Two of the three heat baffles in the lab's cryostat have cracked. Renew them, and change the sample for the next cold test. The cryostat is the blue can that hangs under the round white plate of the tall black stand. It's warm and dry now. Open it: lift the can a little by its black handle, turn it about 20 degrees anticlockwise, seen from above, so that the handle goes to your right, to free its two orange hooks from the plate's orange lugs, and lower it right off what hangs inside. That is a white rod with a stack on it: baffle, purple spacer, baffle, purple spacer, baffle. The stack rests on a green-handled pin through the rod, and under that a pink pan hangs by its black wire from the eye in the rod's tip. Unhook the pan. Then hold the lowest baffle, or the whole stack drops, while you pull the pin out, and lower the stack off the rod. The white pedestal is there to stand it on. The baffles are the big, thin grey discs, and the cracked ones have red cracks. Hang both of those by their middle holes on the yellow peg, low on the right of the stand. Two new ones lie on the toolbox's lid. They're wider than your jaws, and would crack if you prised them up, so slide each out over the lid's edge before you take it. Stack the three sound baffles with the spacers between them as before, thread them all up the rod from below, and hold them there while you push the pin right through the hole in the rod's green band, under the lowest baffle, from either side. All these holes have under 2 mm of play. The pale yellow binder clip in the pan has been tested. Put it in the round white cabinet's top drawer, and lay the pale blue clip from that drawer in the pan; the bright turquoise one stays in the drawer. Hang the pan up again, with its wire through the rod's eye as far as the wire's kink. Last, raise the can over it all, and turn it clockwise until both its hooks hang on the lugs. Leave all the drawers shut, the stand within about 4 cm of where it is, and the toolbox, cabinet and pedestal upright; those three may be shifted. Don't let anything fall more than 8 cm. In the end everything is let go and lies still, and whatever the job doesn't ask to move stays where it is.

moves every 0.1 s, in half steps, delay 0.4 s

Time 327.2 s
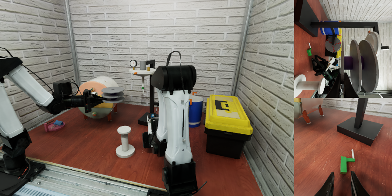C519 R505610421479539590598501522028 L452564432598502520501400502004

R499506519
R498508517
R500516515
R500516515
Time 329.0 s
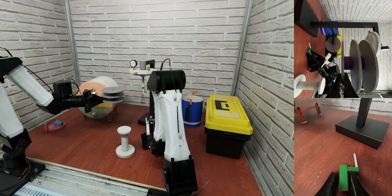C519 R504614428480538590598501521028 L452564432598502520501400502004

R500502500498500500488
R500502498498500500488
R500502498498500500488
hold
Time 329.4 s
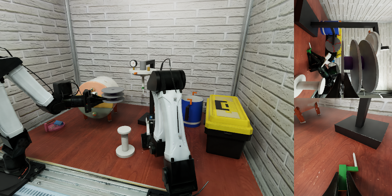C519 R504614428481538590598500521013 L452564432598502520501400502004

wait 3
R502496493491500498490
R503490489486500495490
R505472488495500487490
R506456490505498478490
R507462488508498473490
R506470482509496469490
R507474478510496465490
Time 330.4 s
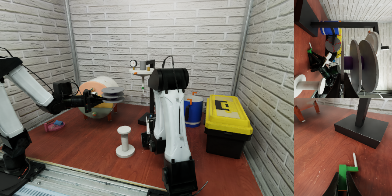C519 R505613427481541589598500520013 L452564432598502520501400502004

R506472476510496460490
R507468480513496464490
R506466484514496465490
R508470483512496466490
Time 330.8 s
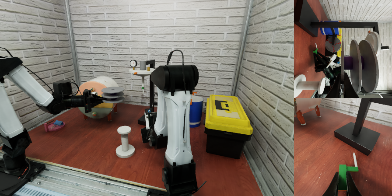C519 R505606426485539591597489521013 L452564432598502520501400502004

R507468480513496462490
R505464480513496464490
R506468482512496466490
R508468483512498466490
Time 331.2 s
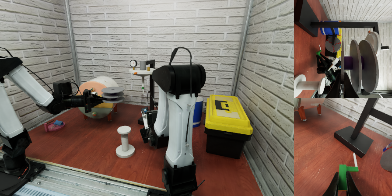C519 R506602424489537592594473522013 L452564432598502520501400502004

R508470482511498464490
R506470482511496464490
R506468482511496464490
R506468484511498464490 L505500503504498499497
